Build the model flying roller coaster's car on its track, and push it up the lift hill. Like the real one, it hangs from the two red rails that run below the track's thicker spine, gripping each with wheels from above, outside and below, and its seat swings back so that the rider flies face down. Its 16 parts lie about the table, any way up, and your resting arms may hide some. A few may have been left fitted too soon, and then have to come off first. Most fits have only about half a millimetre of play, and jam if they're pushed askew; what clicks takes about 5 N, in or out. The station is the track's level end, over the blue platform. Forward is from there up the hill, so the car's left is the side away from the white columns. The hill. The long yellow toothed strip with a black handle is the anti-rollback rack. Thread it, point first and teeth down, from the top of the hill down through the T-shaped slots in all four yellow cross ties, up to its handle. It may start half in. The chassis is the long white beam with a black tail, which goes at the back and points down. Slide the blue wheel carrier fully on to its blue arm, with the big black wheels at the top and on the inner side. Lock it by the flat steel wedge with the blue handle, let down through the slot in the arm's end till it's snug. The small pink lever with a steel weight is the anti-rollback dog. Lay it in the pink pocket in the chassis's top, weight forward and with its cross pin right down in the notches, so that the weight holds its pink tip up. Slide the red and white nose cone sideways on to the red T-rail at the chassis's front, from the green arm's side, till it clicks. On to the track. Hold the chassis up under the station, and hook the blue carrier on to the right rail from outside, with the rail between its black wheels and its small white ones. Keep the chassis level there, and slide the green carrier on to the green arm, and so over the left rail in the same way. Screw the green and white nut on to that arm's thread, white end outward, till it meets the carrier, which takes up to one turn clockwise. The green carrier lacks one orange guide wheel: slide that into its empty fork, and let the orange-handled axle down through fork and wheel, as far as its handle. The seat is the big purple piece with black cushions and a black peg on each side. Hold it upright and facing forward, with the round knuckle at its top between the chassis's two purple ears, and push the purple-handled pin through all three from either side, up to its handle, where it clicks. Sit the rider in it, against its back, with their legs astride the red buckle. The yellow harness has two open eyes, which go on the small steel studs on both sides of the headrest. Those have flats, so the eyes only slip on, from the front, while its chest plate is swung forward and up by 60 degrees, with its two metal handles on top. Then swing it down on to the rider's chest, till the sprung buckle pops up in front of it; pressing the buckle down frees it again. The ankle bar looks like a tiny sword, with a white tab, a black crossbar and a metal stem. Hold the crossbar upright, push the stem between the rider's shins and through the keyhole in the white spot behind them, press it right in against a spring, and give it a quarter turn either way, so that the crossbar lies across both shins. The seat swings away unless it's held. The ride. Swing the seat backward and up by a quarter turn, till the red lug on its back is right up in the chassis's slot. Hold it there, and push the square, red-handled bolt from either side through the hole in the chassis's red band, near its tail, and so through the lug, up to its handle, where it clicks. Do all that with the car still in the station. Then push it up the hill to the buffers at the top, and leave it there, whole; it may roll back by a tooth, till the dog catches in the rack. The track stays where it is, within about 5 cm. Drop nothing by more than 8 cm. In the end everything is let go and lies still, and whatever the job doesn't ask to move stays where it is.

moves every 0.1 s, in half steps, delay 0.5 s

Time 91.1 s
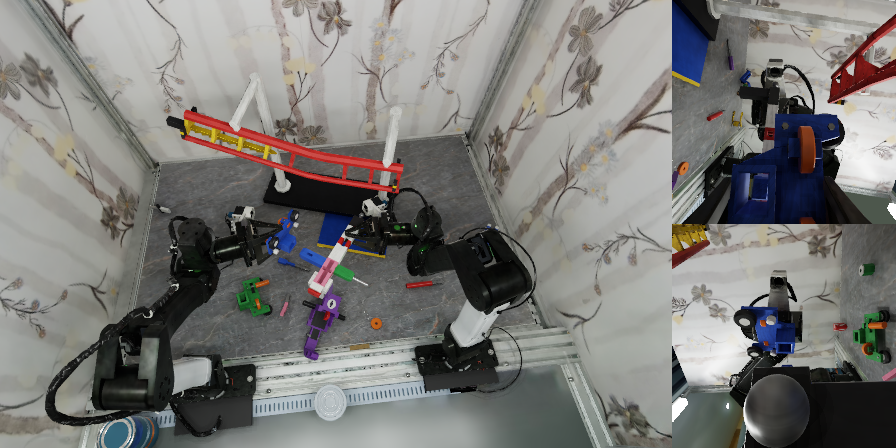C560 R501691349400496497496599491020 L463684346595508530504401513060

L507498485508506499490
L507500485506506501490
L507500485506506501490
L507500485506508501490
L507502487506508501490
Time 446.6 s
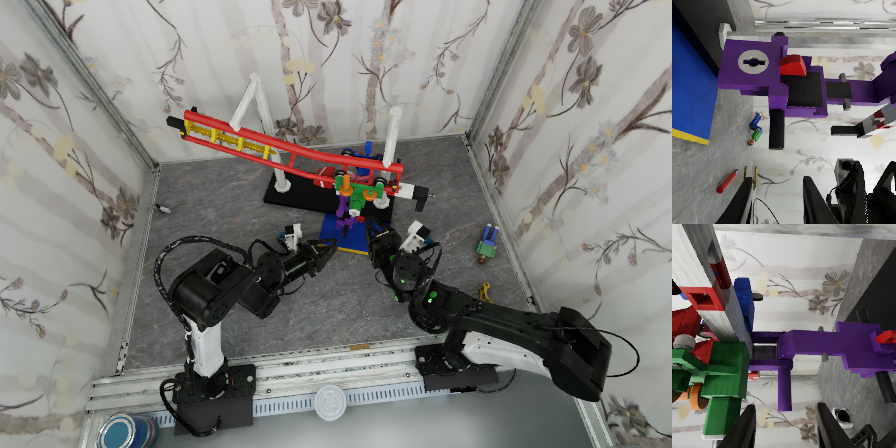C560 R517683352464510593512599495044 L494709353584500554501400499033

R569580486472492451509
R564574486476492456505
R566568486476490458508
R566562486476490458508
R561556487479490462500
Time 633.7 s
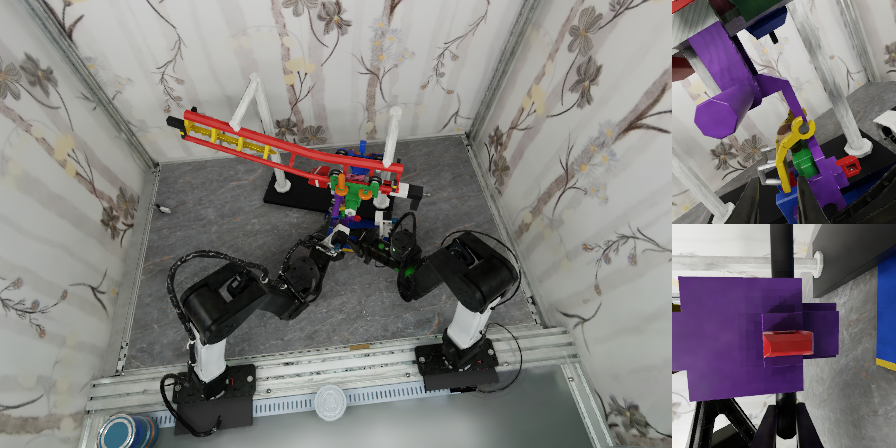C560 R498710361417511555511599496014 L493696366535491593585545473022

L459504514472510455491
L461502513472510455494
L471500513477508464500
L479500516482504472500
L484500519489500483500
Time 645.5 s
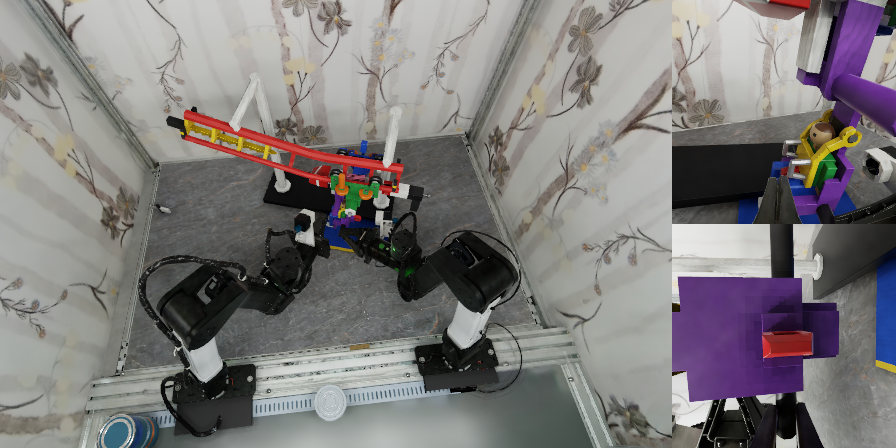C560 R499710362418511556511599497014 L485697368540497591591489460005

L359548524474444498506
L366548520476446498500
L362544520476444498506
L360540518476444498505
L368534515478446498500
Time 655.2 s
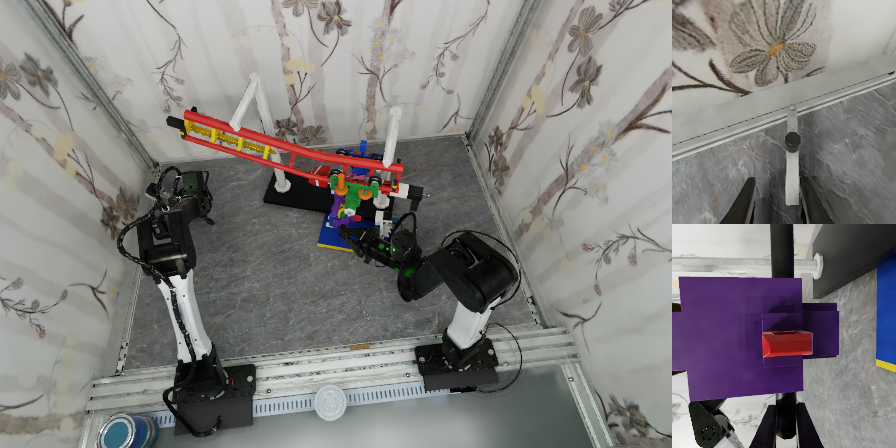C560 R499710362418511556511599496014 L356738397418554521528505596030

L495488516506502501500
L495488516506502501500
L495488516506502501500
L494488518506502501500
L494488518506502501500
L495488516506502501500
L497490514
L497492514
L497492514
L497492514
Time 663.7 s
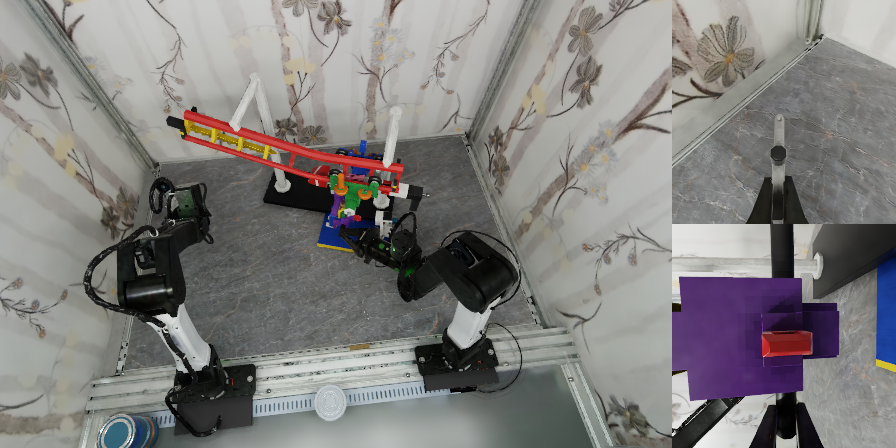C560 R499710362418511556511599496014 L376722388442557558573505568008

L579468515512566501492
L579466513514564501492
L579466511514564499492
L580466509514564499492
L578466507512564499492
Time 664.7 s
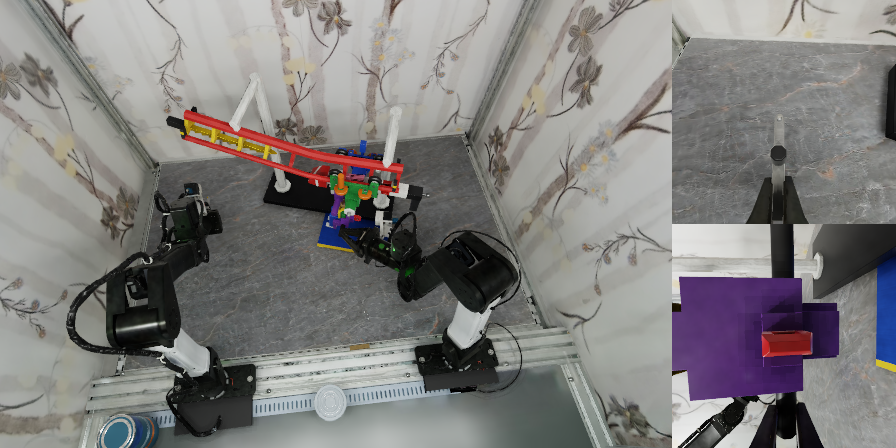C560 R499710362418511556511599496014 L402718386494557582600501507008

L575478489508566499492
L557476495508550499492
L552470501510546497492
L550470504512544497492
L550472504510544497492
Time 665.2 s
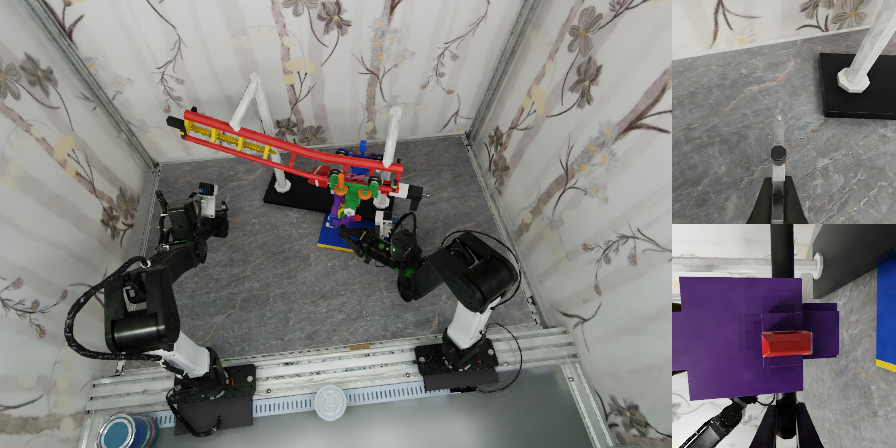C560 R499710362418511556511599496014 L413716384519556581597500477008

L540476505510534497492
L536484503508532497492
L534490503507530495492
L534490505505530494492
L534488507505528494492
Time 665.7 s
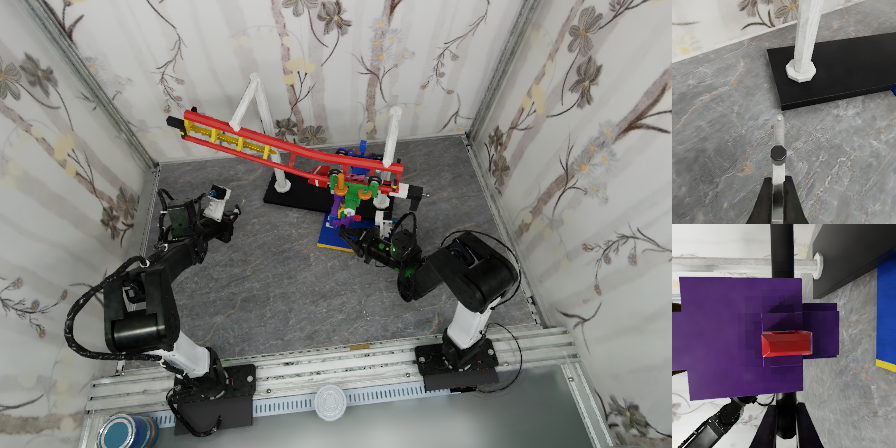C560 R499710362418511556511599496014 L423715382540555573588500452008

L534486505507528495492
L536488503507530495492
L532490503505526494492
L528490506505520494492
L522490506505516494492
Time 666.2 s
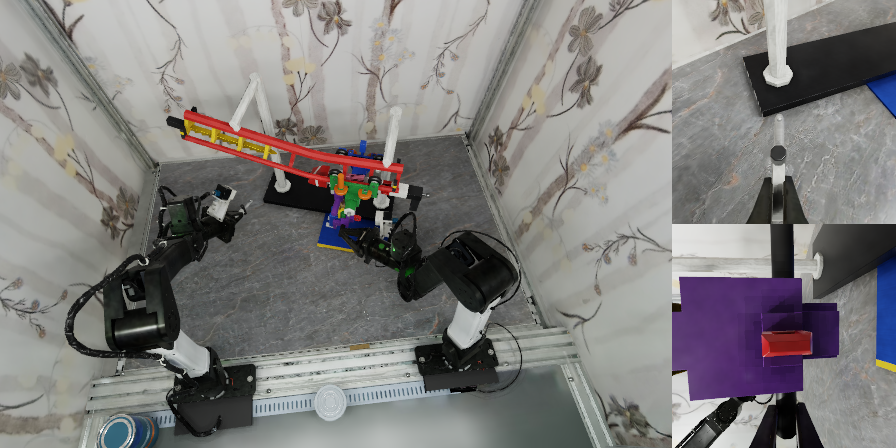C560 R499710362418511556511599496014 L426714381547555569582501443008

L519490508507514495492
L517488510507514493492
L517488510507514493492
L517488510507512493492
L517488510507512495492
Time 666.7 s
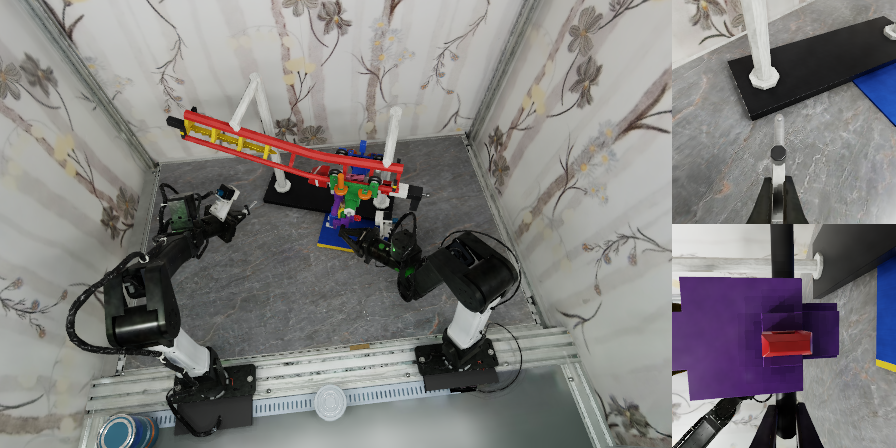C560 R499710362418511556511599496014 L428714380552555565577501437008

L515488509507512495492
L515488509507512495492
L515488509507512495492
L515488509507512495492
L515488509507512495492
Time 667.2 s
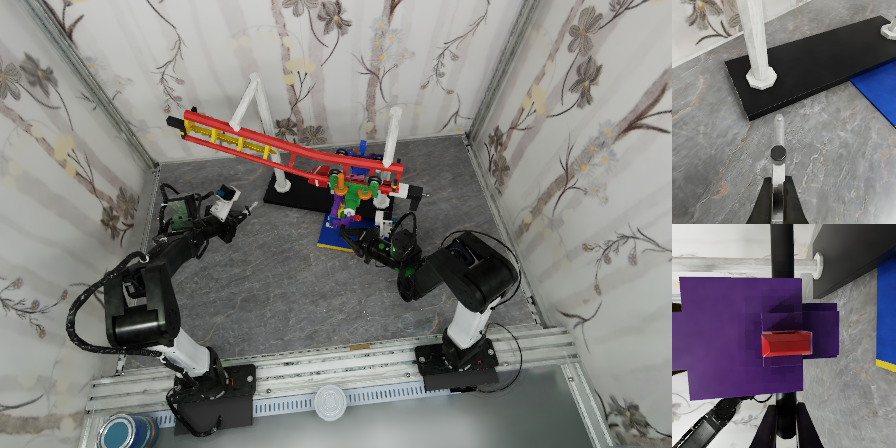C560 R499710362418511556511599496014 L428714380553555564577501436008

L515488509505510494492
L511490507505508494492
L508492505504504496492
L506496503
L504496502
L502496502
L502496504
L502498504
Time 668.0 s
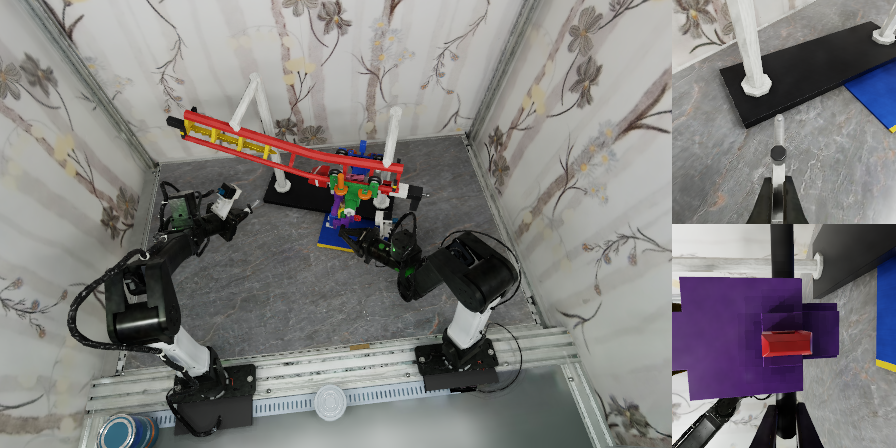C560 R499710362418511556511599496014 L430713381557553563574500433008

L502498504
L502498504
L502498504
L502498504
L502498502
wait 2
L521500494500516500492
L539500489498532500492
L556500485498544500492
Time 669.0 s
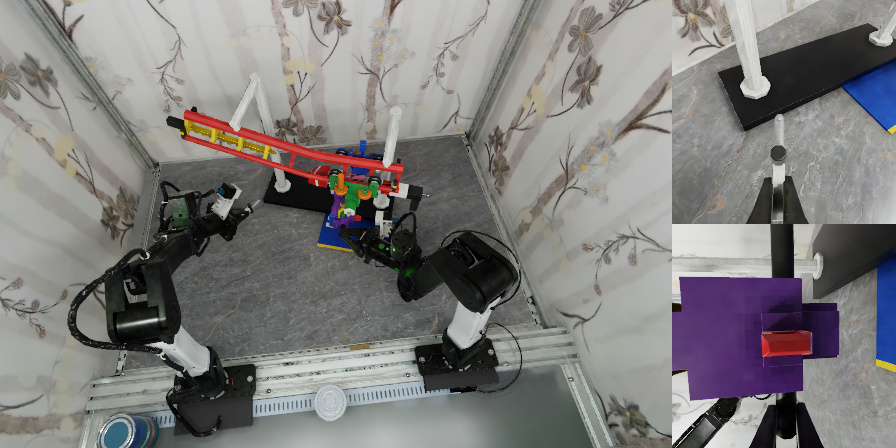C560 R499710362418511556511599496014 L430713381558552563574500432008

L562500479498550500492
L565504470496552500492
L565506466494554499492
L563506463492554499492
L564506461492556499492
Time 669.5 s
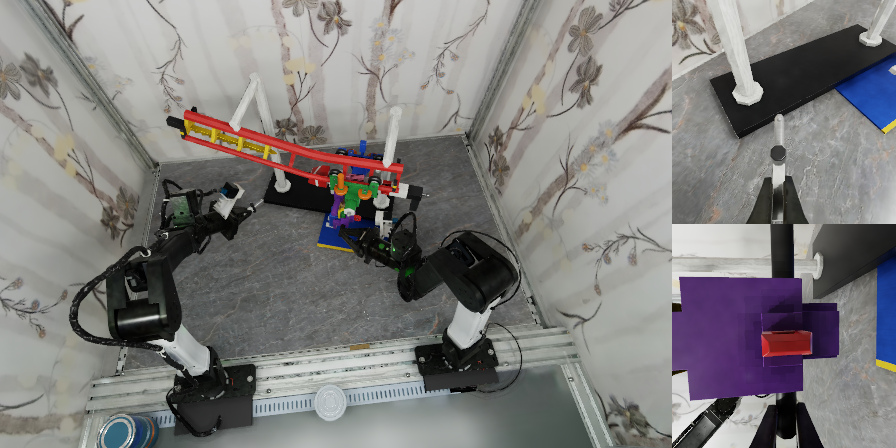C560 R499710362418511556511599496014 L434712382564551557566502425008

L562506457492556499492
L562508453490556499492
L561508449488554499492
L559506447488554499492
L557504445486554499492
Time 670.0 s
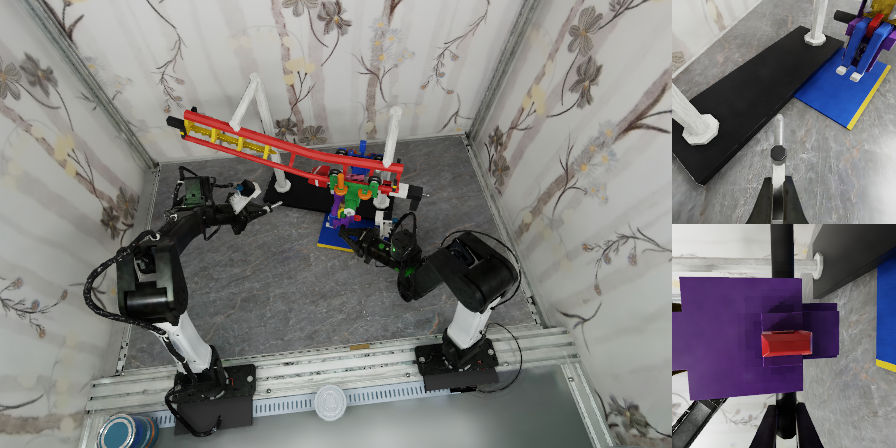C560 R499710362418511556511599496014 L446711381579551535538505408008

L557502443486554499492
L555500441484554499492
L554500438482552498492
L539498447480538498492
L522498456478522498492
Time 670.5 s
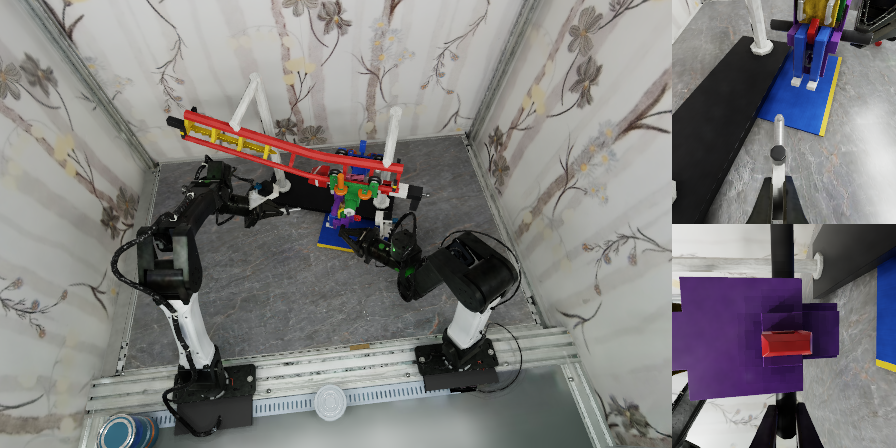C560 R499710362418511556511599496014 L458712379585552508505508400008

L509496465478510500492
L506494478480504500492
L505496486480502500492
L509500489480500500492
L511504487480500500492
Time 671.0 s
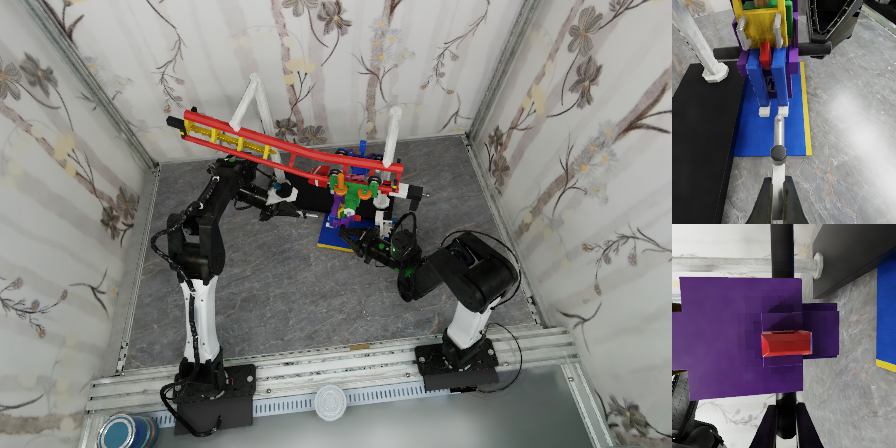C560 R499710362418511556511599496014 L469713377583553484476510404008

L511502487480500500492
L507500487480500500492
L507500487478498500492
L507500487478498500492
L507500485478498500492
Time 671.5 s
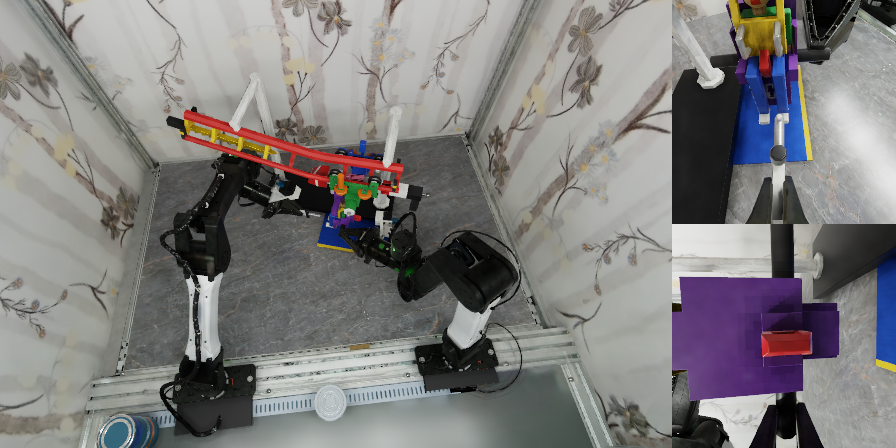C560 R499710362418511556511599496014 L471712379583553483474510404008

L509500487478498500492
L509500485478498500492
L507500485478496500492
L504502480476496500492
L500500478478496500492
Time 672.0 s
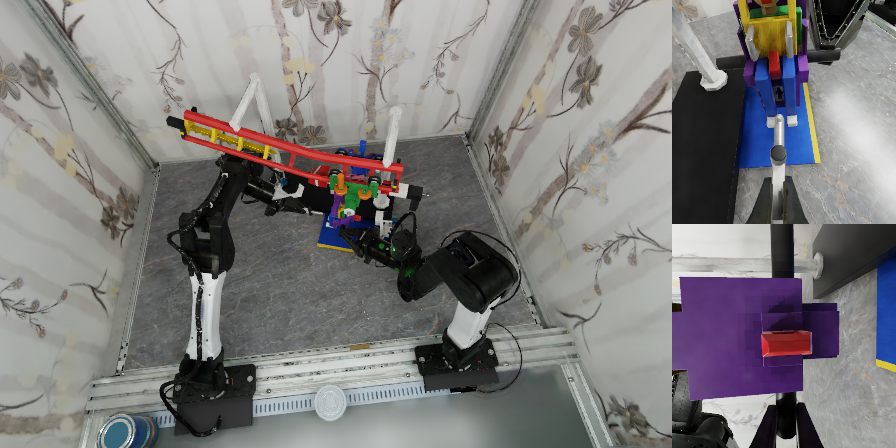C560 R499710362418511556511599496014 L472712381583553483473511404008

L500500480478498500492
L500500480480498500492
L500500480480498500492
L498502476478498500492
L498502476478498500492
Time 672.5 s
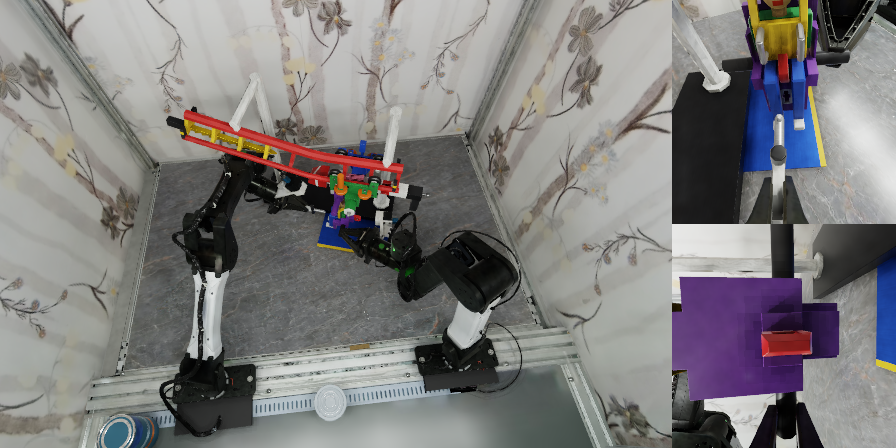C560 R499710362418511556511599496014 L474712382583553482473511404008

L498502476480498500492
L500502476480498500492
L500502478480498500492
L498502478480498500492
L498502478480498500492
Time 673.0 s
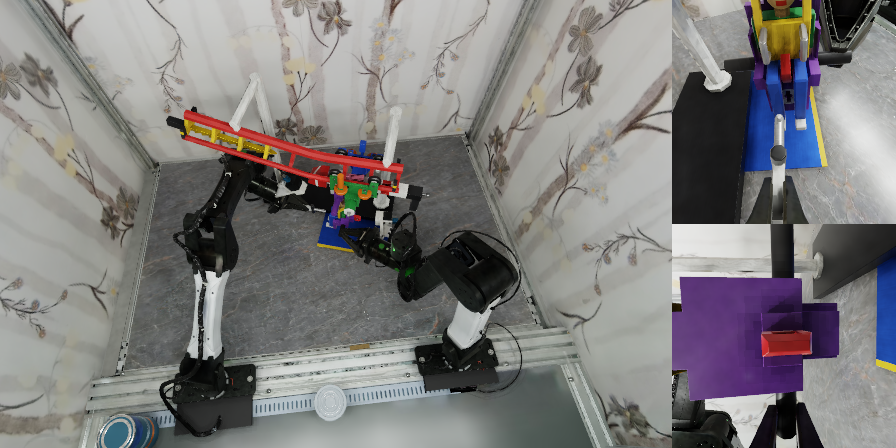C560 R499710362418511556511599496014 L474712382583553482473510404008

L498502478480498500492
L500502478480498500492
L500502476480498500492
L500502480482498498492
L500502480482498498492
L500502480482498498492
L500502480482498500492
L498502480482498500492
L498502480482498500492
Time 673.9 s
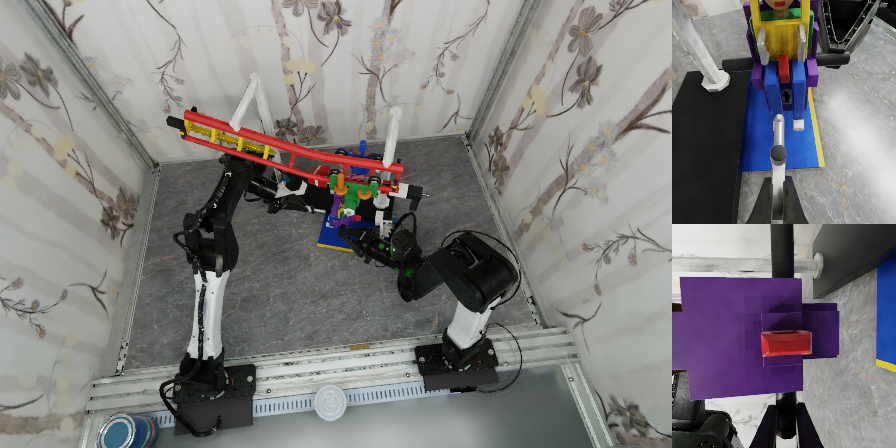C560 R499710362418511556511599496014 L474712382583553482473509404008

L498504482484498501492
L498502482484498501492
L500502482484498501492
L500502482484498501492
L498502482484498501492
L498504482484498501492
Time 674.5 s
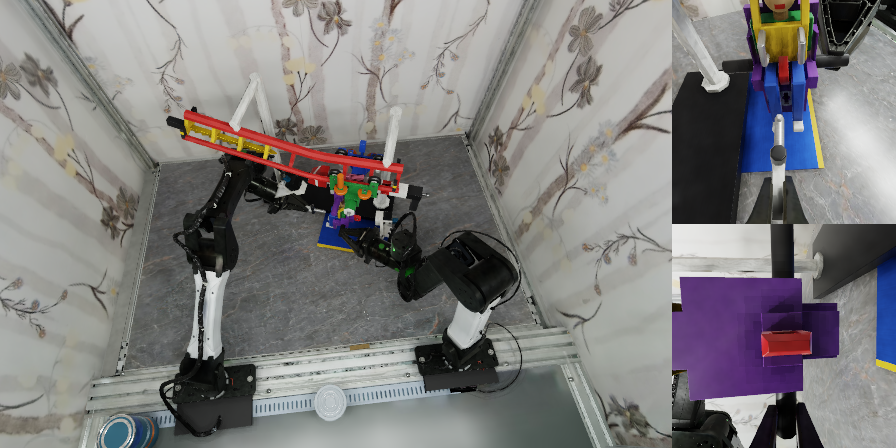C560 R499710362418511556511599496014 L474712382583552482474508404008

L500504482484498501492
L500504482484498501492
L502506482484498501492
L504508482486498501492
L506512482486498501492
L507512485488498501492
L507508487490498501492
L507504489492498501492
L503502488490498501492
L501498488490498501492
L499494488490498501492
L499494488492498501492
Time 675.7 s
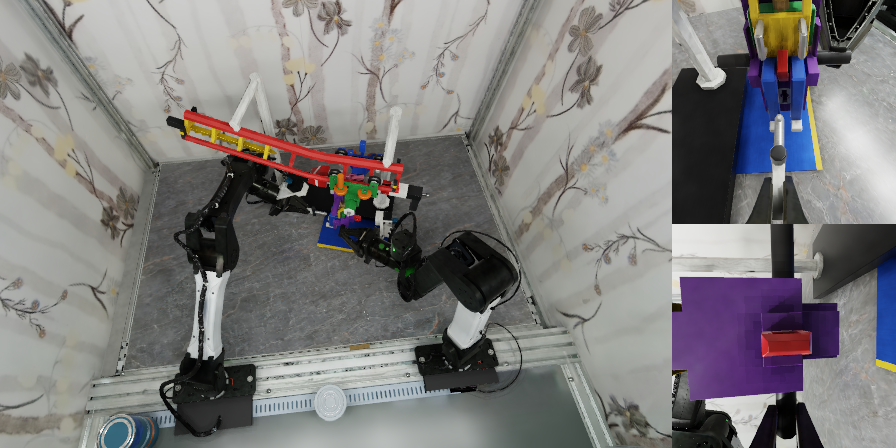C560 R499710362418511556511599496014 L475715381583552481474506404008

L499494488492498501492
L499496488492498501492
L499496486490500501492
L497494484490500501492
L497494484490500501492
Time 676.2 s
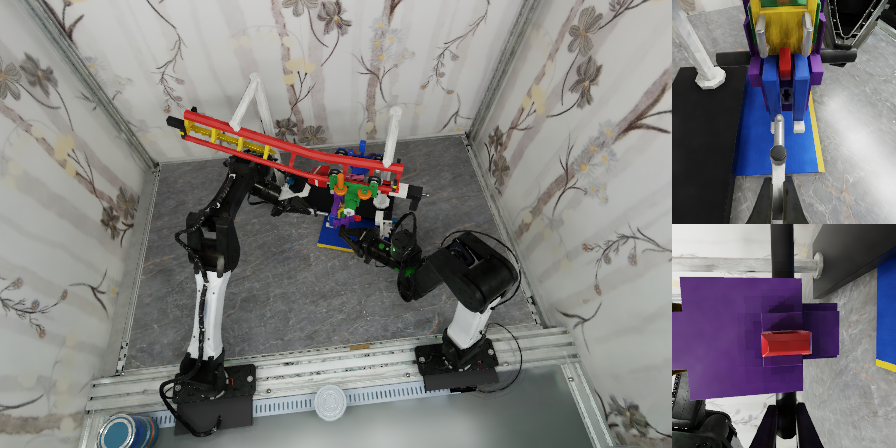C560 R499710362418511556511599496014 L476715381583552481474506404008

L497494484490500501492
L497496484490500501492
L497494484490500501492
L499496486492498501492
L499496488492498501492
L499496488494500501492
L499492490
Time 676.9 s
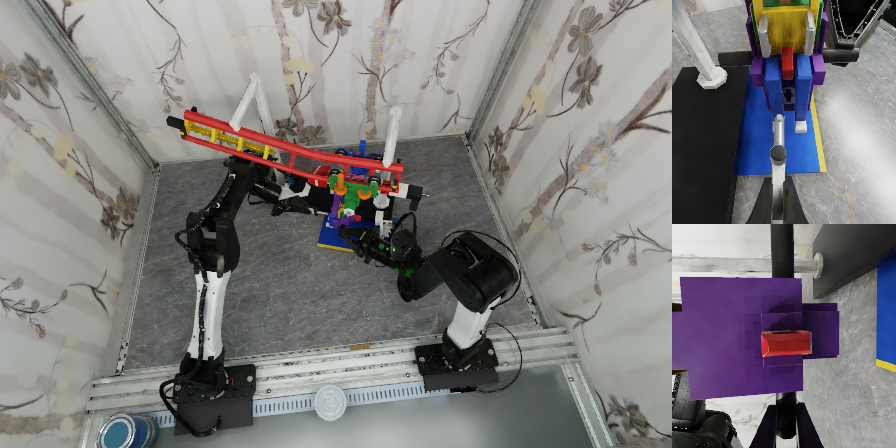C560 R499710362418511556511599496014 L476715382583553481474506404008

L499492490
L499492490
L499492490
L499492490
L499492492
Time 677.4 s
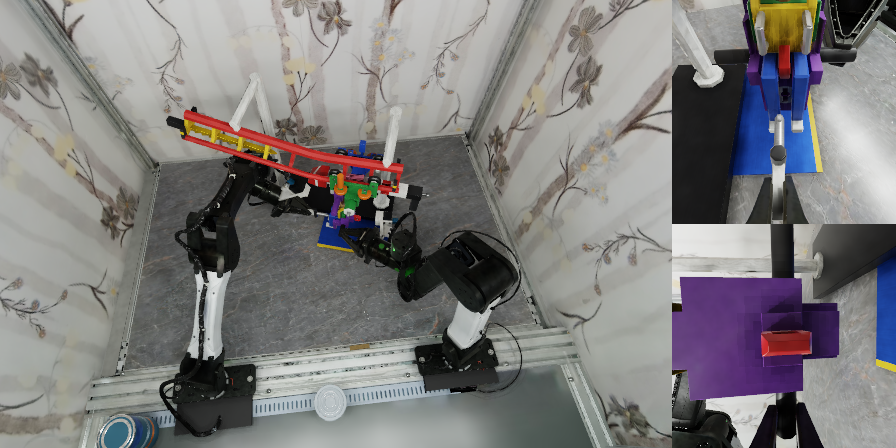C560 R499710362418511556511599496014 L476716381583552480474505403008

L501492494
L500492496
L500492498
L500492500
L500492500
L500492500
L500492500
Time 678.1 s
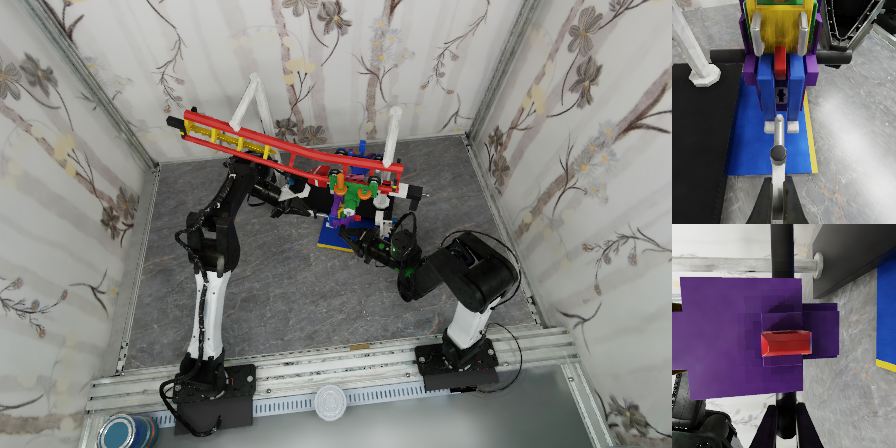C560 R499710362418511556511599496014 L476716380583552479474502403008

L500494500
L500494500
L500494500
L504494498
L506494499
L510494497
L512494497
L512494499
L510490499
L510488499
L510488499
L510484499502498498492
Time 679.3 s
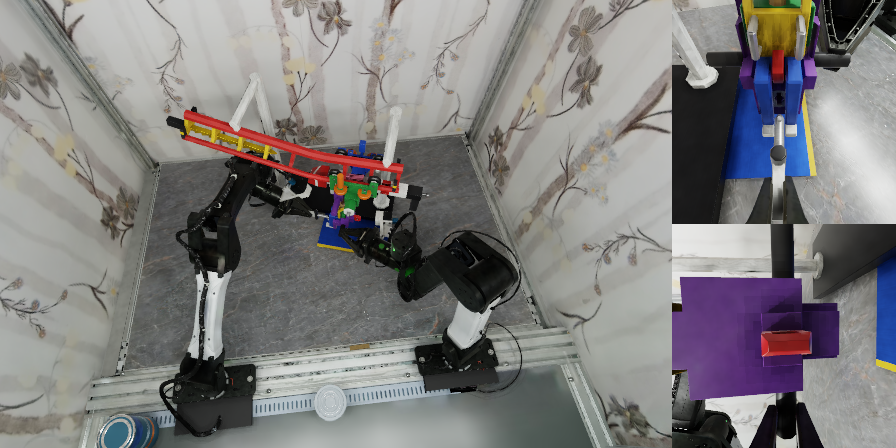C560 R499710362418511556511599496014 L477716379582552478474501404008

L512482501
L512480499
L512480499
L512480499
L512480499504498498492
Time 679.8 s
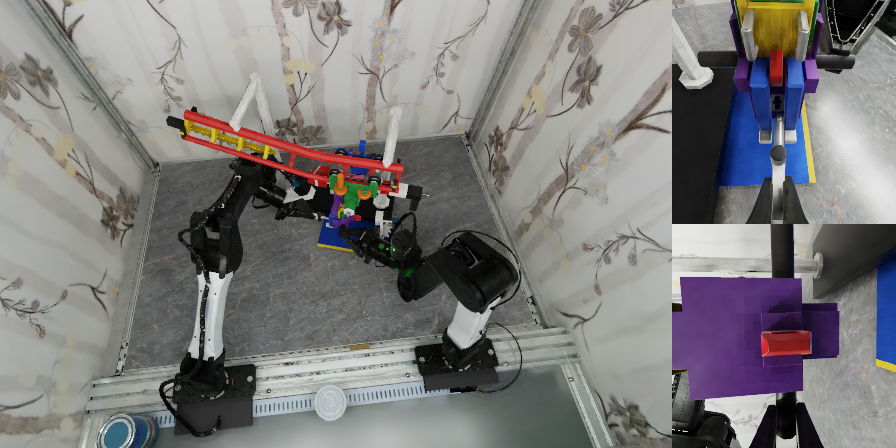C560 R499710362418511556511599496014 L479717379582552477473500404008

L514480499
L516480497
L516480497506500499492
L516480497506500497492
L516480497506500497492
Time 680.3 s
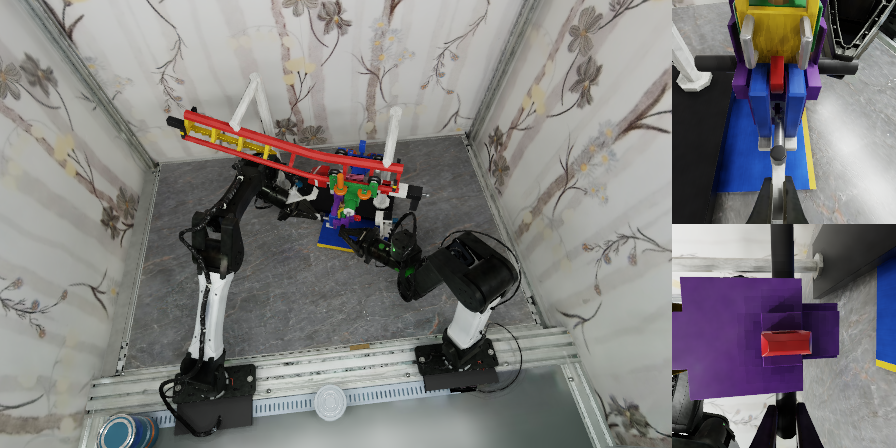C560 R499710362418511556511599496014 L480717378582553477474499403008

L514480497506500497492
L514480497506502497492
L514480497508502497492
L514480497508502497492
L514480497508502497492
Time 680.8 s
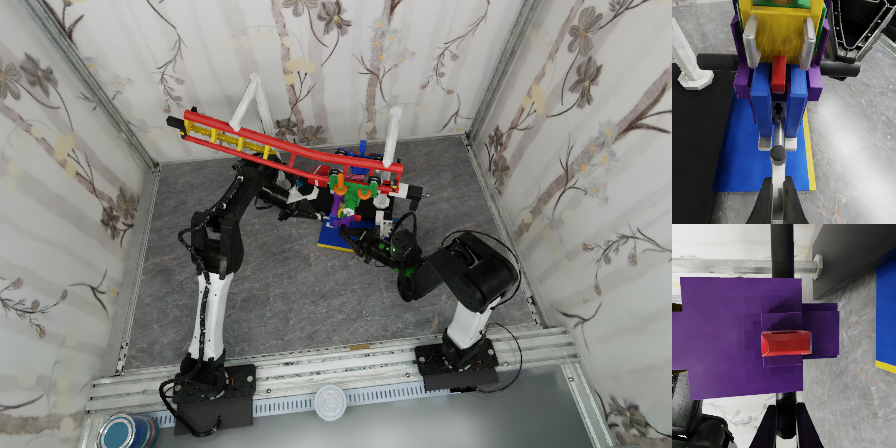C560 R499710362418511556511599496014 L481717378582553478476498403008

L514480497506502497492
L514480497506502497492
L514480497506502497492
L514480497506502497492
L514480497506502497492
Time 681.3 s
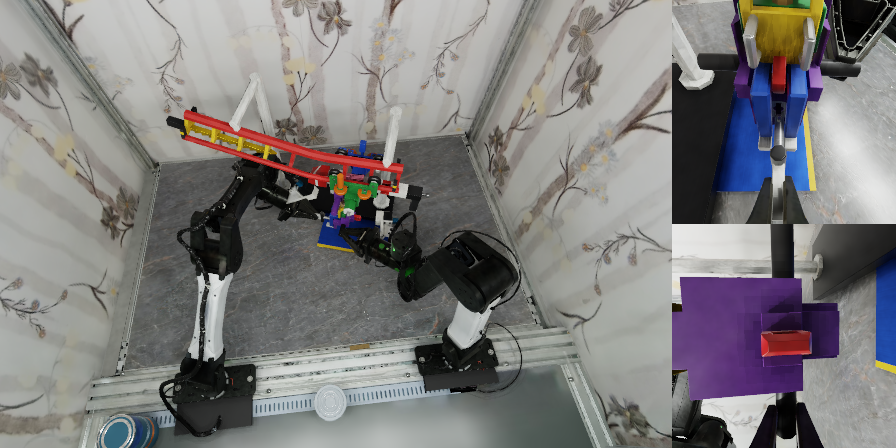C560 R499710362418511556511599496014 L481717378582553479476498403008

L514480497506502497492
L514482497506502499492
L512484497
L500500500500500500492
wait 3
L500496500
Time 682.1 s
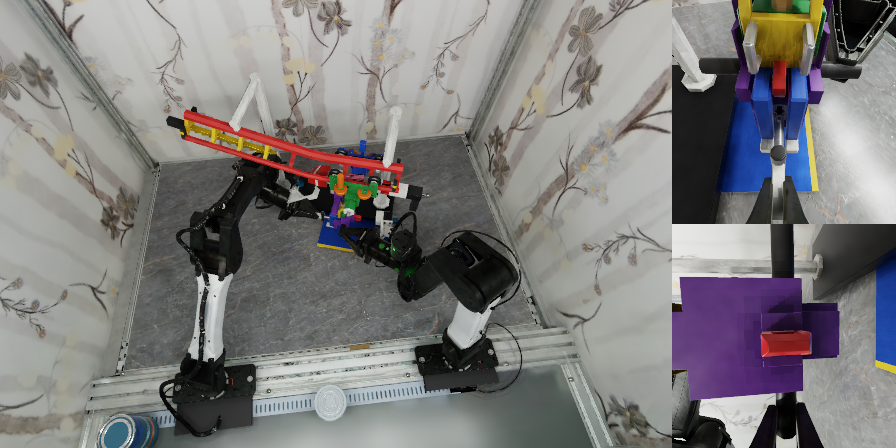C560 R499710362418511556511599496014 L481717379582554480476500403008

L500492500500504500492
L498490500
L498488500502506498492
L496502500
L496504502
L498506504496502496492
L498506504494502495492
L498506502494500495492
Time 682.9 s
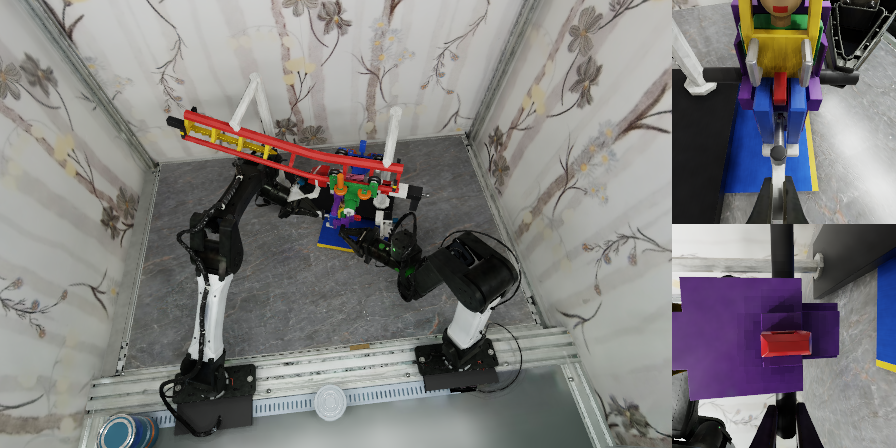C560 R499710362418511556511599497014 L481714379581555480475501403008

L498508502494500495492
L498508502494500495492
L498508502494500495492
L498508502496500496492
L498508502496500496492
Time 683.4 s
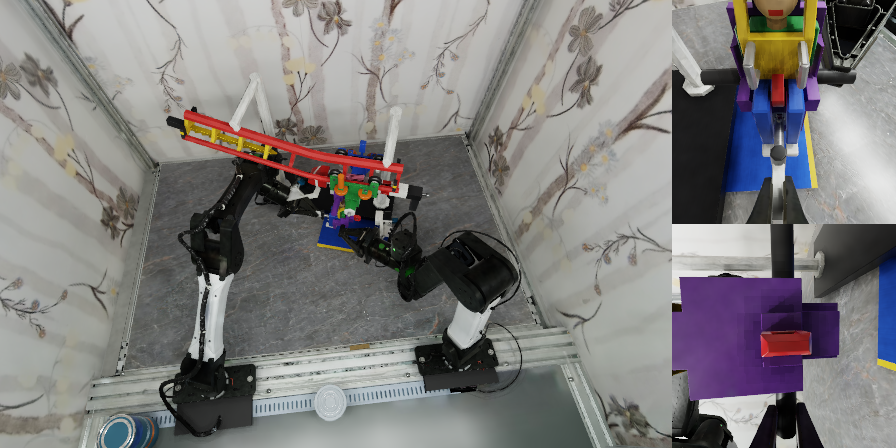C560 R499710362417511555511599497014 L481714378580556479473502404008

L498508502494500495492
L498508502494500495492
L498508502494500495492
L498508502496500496492
L498508502496500496492
L498506502496500496492
L498506502494500495492
L498506502494500495492
L498508502494500495492
L498508502496500496492
L498506502496498496492
L498506502496498496492
L498508502496498496492
L498508502496500496492
L498508502496500496492
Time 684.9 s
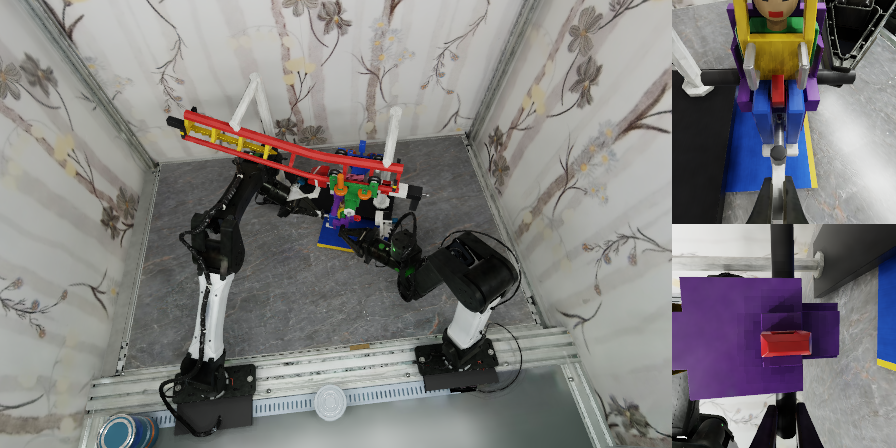C560 R499710362418511556511599497014 L481714379580556478472502404008

L498508502494498495492
L498508502494498495492
L500510502494498495492
L500510502494498495492
L500512500496500496492
L500512500496500496492
L502514500496500496492
L502514500494498495492
L502516500494498495492
L502516500494498495492
L502516500
L502514500
L500514500
L498514500
L496512500
L498512500
L500510500
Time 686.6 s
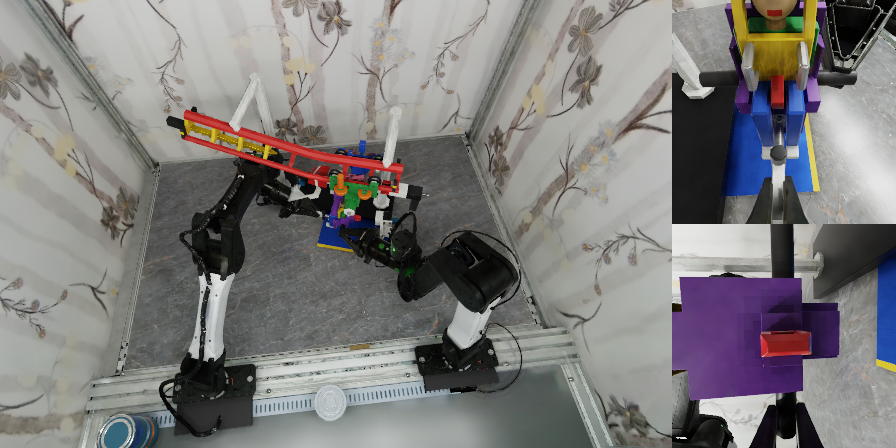C560 R499710362418511556511599497014 L482715378581555478472503404008

L498510502
L496508502
L498508500
L498508500
R500496500 L498506500
